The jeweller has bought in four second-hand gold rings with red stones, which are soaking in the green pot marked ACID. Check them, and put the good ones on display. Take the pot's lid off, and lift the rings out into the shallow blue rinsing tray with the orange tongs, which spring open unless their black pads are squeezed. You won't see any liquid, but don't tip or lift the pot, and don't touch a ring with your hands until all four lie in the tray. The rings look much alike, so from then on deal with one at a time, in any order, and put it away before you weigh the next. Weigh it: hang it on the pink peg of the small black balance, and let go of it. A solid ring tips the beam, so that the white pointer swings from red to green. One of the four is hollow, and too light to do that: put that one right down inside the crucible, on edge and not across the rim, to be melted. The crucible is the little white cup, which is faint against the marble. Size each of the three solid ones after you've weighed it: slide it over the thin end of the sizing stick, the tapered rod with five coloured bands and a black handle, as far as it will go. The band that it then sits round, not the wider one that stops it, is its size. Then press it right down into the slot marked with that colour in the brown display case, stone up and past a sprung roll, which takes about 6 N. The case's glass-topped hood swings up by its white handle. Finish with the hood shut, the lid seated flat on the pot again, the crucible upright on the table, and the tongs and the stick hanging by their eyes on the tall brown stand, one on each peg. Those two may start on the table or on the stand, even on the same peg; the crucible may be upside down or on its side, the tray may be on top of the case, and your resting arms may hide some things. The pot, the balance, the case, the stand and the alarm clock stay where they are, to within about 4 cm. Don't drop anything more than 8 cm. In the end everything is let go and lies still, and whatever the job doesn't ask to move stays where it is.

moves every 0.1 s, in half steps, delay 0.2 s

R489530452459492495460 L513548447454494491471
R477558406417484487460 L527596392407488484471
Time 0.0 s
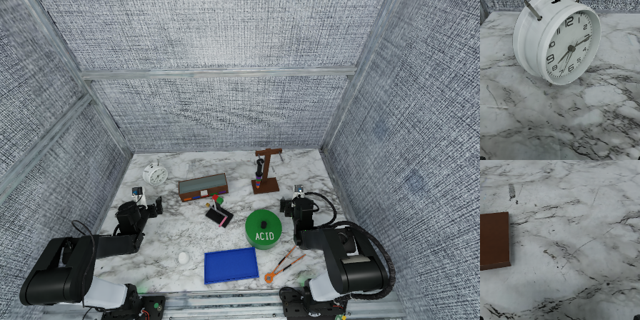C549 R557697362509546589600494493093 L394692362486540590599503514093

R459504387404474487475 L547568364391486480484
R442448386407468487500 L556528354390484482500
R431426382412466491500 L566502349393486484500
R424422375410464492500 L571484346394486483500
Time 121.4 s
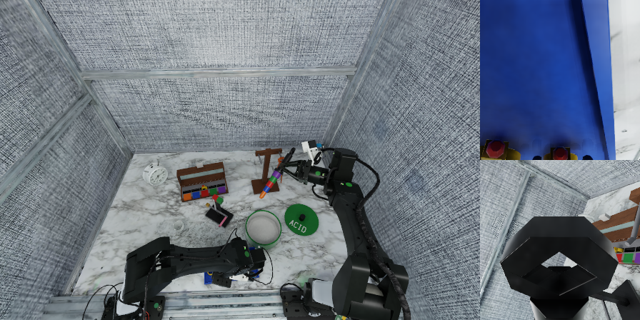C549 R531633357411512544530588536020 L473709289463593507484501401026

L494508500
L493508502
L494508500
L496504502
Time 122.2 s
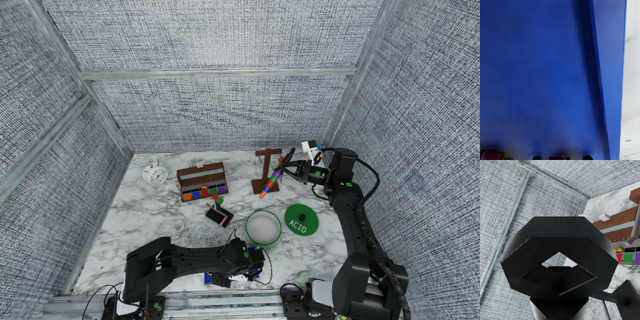C549 R531633357411512544530588536020 L472710289463593507485501401026

hold
L500500500500500500474
L500500500500500500474
L501500501500500500489
L501500501500500500489
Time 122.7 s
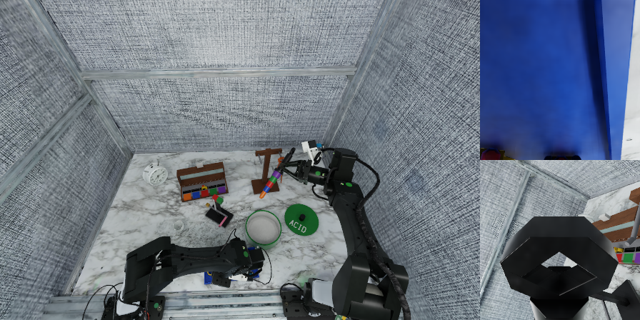C549 R531633357411512544530588536020 L472710290463593507485501401012

L501500501500500500489
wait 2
L501462501503498500490
L502426504506496500490
L521408524525486472490
L541402545547476442490
L539410559561466420490
L540426569567460410490
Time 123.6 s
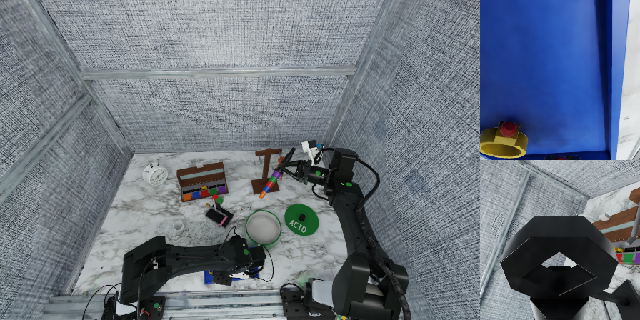C549 R531633357411512544530588536020 L474704291468594510489507401012

L536442573563456406490
L541444577561452402490
L544434577557450395490
L548424578555450391490
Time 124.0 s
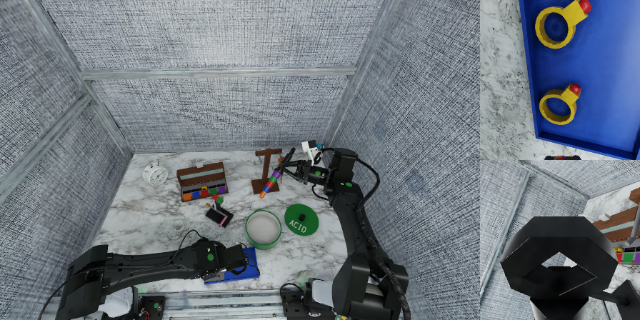C549 R531633357411512544530588536020 L473696298499594533514533407012

L545414575549450386490
L544406574546448380490
L539398570540450375490
L536390567536454371490
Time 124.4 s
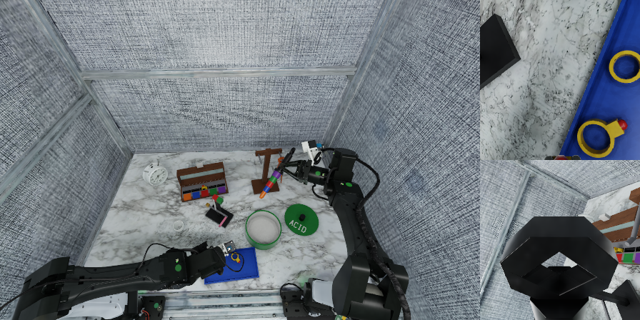C549 R531633357411512544530588536020 L471693306526579555550538422012

L527392559532462375490
L520394553528470382490
L524416554524482414490
L529434558520490442490
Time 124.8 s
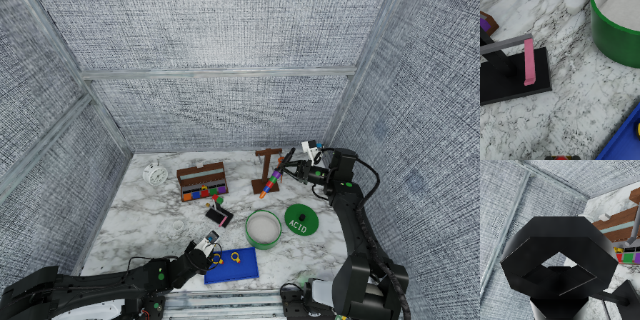C549 R531633357411512544530588536020 L470690313543556571578517440012

L534444552515498462490
L532456537513502477490
L534452528513504479490
L535450526513504482490
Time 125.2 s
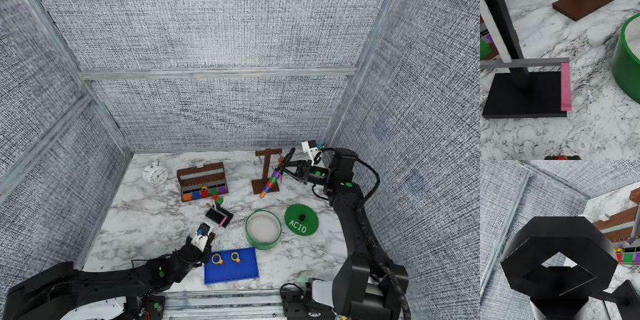C549 R531633357411512544530588536020 L469690320544546577586504448012

L535444524515504481490
L536436519516504479490
L538434515517506478490
L535436515516506479490
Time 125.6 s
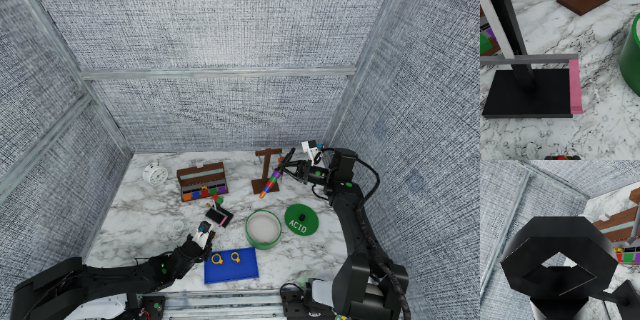C549 R531633357411512544530588536020 L469692322543547577586504449012

L533436514516504479490
L533438514516504479490
L529442513515504481490
L522456509511504485490
